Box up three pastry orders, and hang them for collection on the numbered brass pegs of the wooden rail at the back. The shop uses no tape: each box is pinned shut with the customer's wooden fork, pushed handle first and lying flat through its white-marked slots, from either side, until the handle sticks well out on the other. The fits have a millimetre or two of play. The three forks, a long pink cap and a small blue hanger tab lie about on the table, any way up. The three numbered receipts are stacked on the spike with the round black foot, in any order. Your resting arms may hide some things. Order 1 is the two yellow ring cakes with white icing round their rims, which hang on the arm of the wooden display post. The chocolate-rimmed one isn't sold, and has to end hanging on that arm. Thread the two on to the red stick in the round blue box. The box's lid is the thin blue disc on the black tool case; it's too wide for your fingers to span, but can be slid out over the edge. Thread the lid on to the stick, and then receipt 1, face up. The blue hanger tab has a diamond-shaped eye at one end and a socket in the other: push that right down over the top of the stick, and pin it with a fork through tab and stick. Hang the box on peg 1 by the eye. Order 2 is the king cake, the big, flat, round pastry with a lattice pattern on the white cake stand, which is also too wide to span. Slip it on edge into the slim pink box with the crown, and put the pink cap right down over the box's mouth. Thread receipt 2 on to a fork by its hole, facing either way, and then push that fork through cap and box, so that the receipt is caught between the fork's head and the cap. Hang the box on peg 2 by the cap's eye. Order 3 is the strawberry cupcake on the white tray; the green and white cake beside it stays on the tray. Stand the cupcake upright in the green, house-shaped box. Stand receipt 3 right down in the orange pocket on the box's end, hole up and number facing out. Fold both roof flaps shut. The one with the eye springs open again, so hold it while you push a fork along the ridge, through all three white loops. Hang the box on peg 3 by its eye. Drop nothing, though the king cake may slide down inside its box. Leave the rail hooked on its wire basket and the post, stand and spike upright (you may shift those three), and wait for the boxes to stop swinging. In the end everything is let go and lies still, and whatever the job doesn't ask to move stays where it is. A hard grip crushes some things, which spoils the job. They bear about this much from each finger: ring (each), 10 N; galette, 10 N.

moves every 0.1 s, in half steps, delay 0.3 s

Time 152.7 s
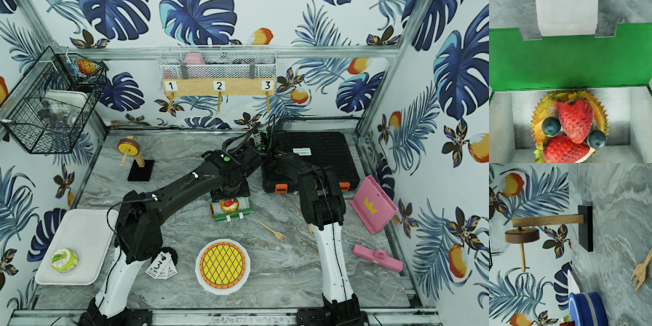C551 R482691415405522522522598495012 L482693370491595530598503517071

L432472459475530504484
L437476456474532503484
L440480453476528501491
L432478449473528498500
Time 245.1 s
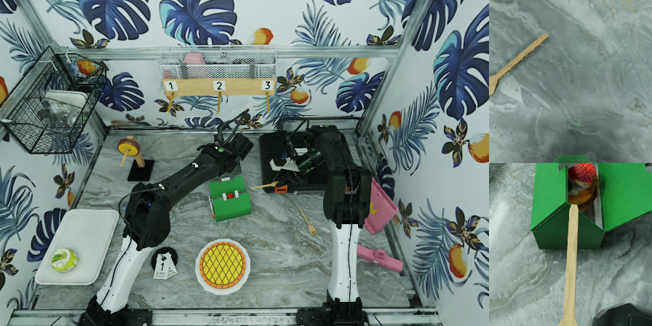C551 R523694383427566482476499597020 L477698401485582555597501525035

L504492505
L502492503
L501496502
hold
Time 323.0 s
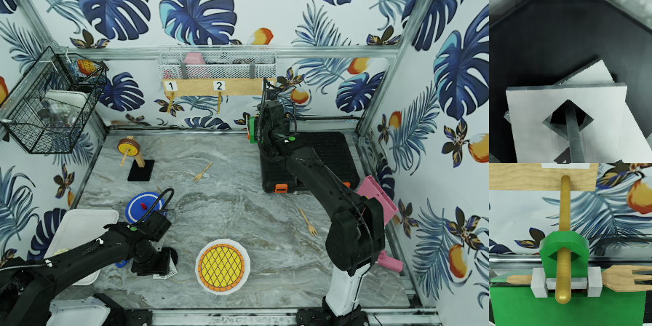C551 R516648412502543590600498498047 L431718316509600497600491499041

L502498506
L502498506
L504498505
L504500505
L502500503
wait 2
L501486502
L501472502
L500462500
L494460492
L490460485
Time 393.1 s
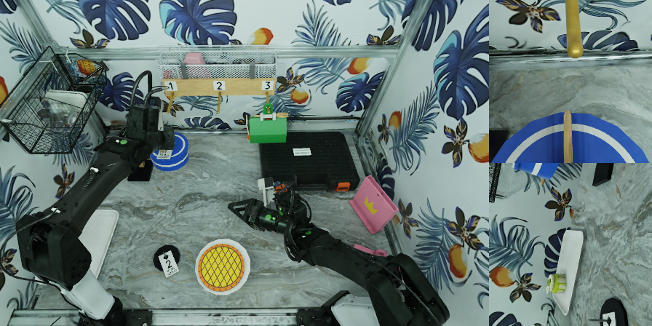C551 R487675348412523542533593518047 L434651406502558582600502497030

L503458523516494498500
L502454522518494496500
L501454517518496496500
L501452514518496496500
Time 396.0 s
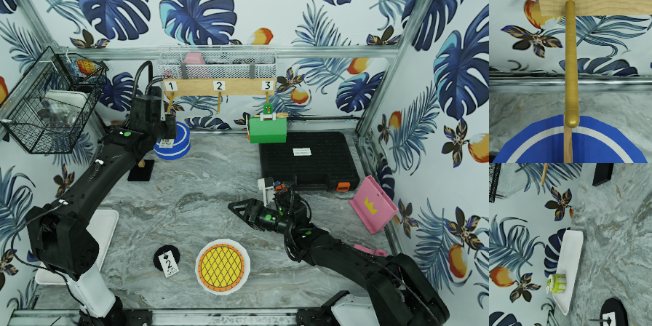C551 R487675348412523542533593518047 L435647411500552585600501500030

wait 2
L502500503
L502500506
L501500512498500501500
L502498519
L502498519
L503504523
L504520528494500502500
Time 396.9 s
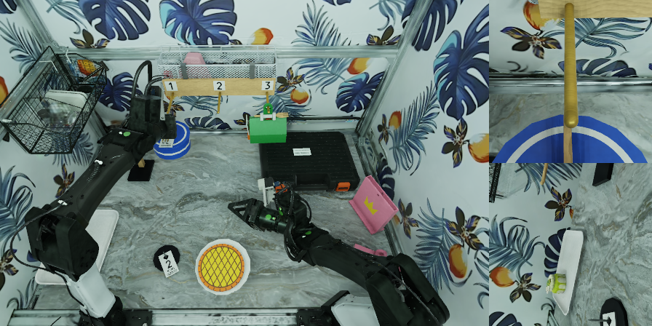C551 R487675348412523542533593518047 L435646411501552585600500499030

L502528529492500503500
L501530527492500503500
L501526524492500503500
L502522522494500502500
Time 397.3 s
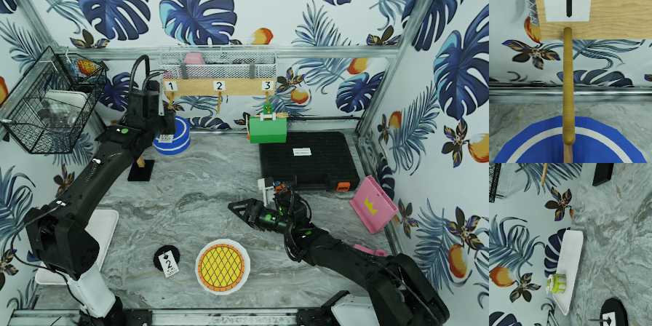C551 R487675348412523542533593518047 L435642412501550587600499499030

L501522520494500502500
L501524517494500502500
L501526517492500503500
L501526517492500503500
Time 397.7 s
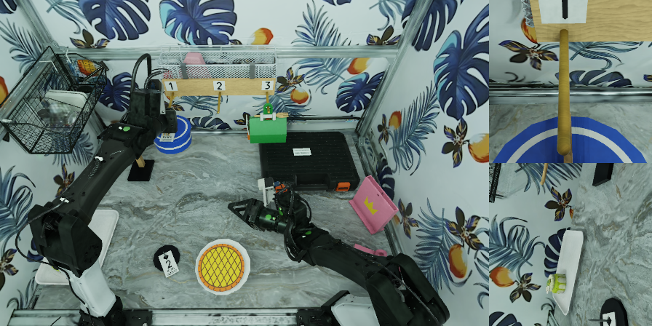C551 R487675348412523542533593518047 L436642413502550587600499499030

L501524517494500502500
L500524513494500502500
L496520508
L495508504
L496496501
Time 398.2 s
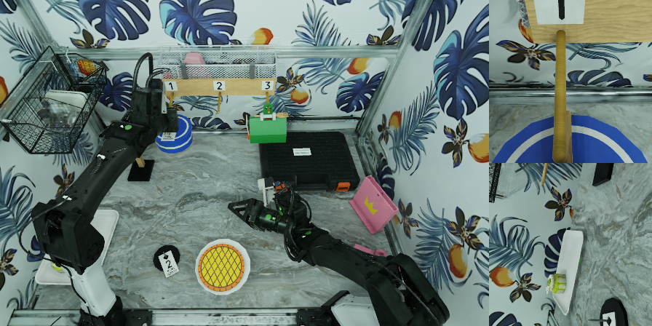C551 R487675348412523542533593518047 L437645415502552586600500498030

L496492501
L496492501
L497496500
hold
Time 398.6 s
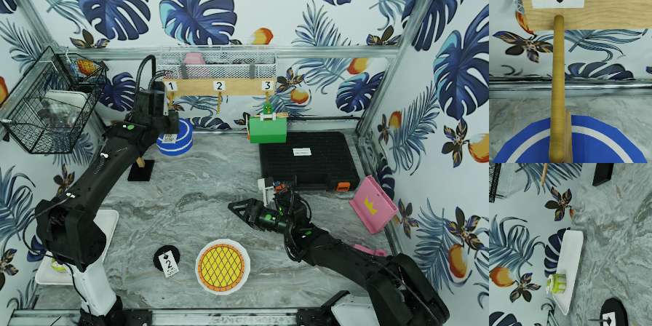C551 R487675348412523542533593518047 L436646415501553585600500498030

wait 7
L498498501
L497496500
L496498501
L493498501
L496498501
hold
hold
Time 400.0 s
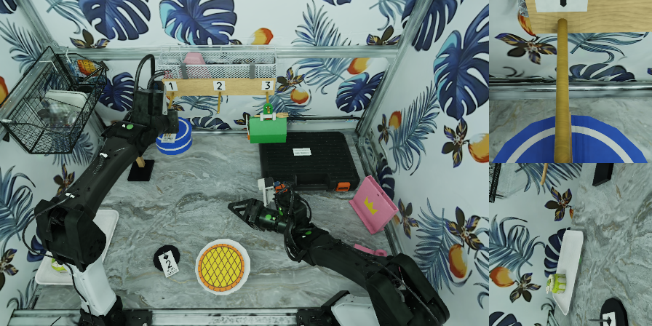C551 R487675348412523542533593518047 L436646415501553585600500499030

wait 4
L501498502
L499500506
L500500513
L499500518
L499500518
L500504523
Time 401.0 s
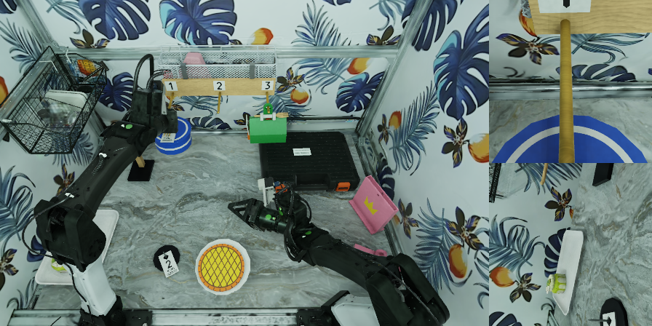C551 R487675348412523542533593518047 L435646416501553585600500498030

L501516524
L501520524
L502522522
L501520524
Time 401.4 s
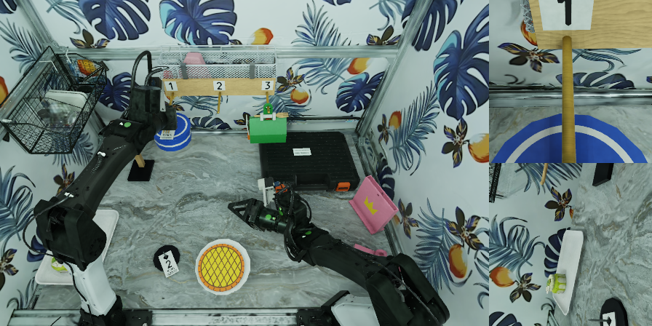C551 R487675348412523542533593518047 L435643417502551586600499498030

L501520524
L501520524
L501520524
L501520524
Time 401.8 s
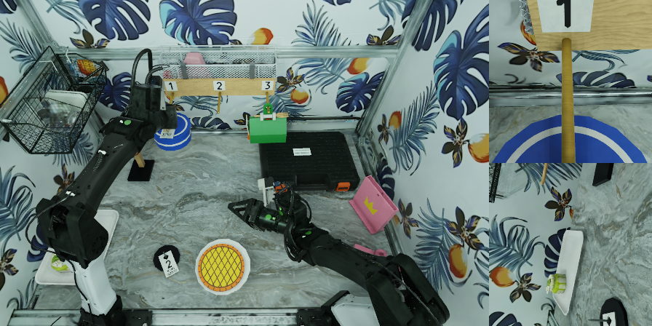C551 R487675348412523542533593518047 L435643417501552585600500498030

L501520524
L501520524
L501520524
L501520524
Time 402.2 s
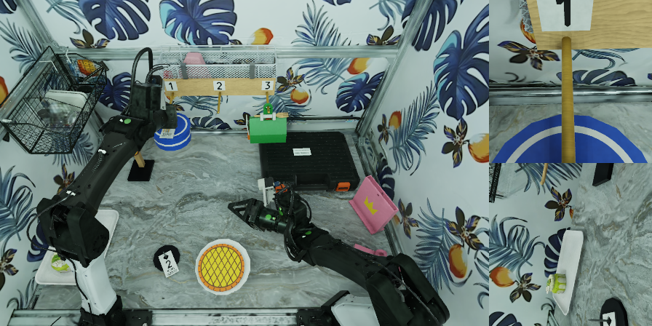C551 R487675348412523542533593518047 L435643417501553585600500498030

L501520524
L501520524
L501520524
L501520524
L501520524
L501518520
L501516514503498500500
L501516504
L500518497
L499518493
L500514487
L499504483
L499494476
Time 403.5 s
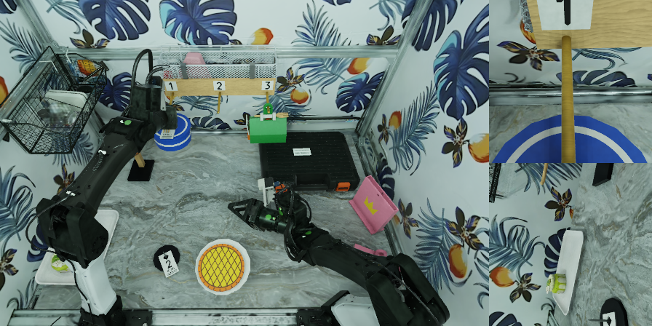C551 R487675348412523542533593518047 L435645417501553585600500498030

L499484473
L499476470
L498474468
L496476472
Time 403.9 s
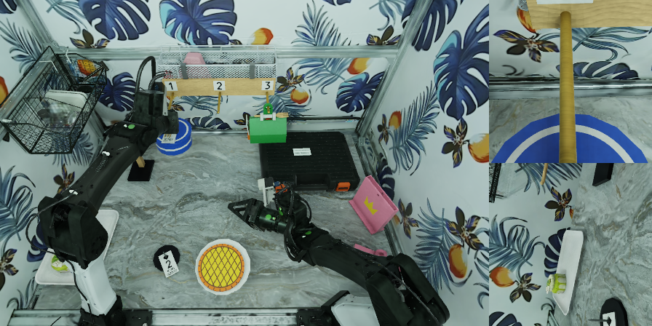C551 R487675348412523542533593518047 L435649417501554584600501498030

L497480477
L498482481
L498484481
L498484481
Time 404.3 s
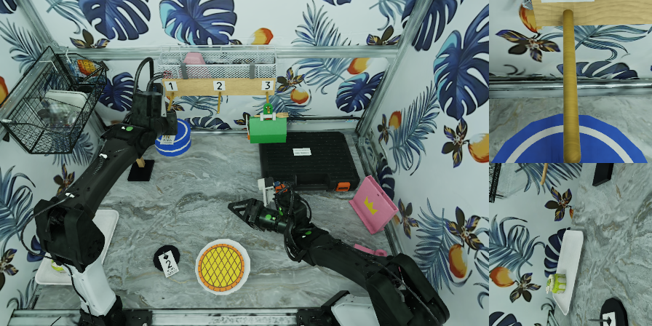C551 R487675348412523542533593518047 L435648416501553585600500498030

L498484481
L499484483
L500488487
L501498492
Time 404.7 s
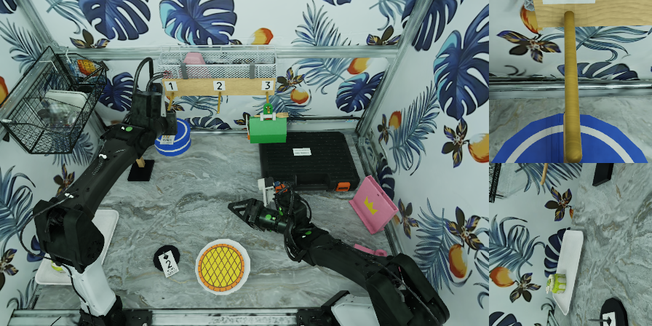C551 R487675348412523542533593518047 L434647415501553585600501499030

L500508497
L500514500
L500510500
L501508502
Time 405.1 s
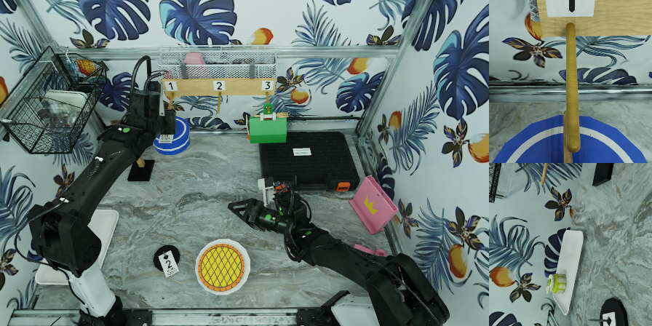C551 R487675348412523542533593518047 L434644413500551586600501499030

L501508502
L501508502
L501508502
L501508502
L501506502
L501506502
L501506502
L501504502
